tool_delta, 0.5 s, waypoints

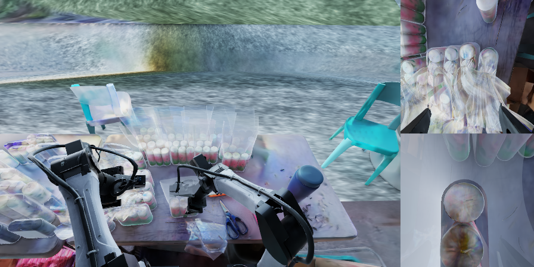R -38 748 312, -51 86 -7, -9 3 100, 76. L -250 592 288, 16 94 29, 13 27 -95, 74. Camera 844, 1 73 68, 100 -2 0

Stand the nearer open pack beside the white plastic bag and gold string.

R486497390500501499506 L500500500500500500501
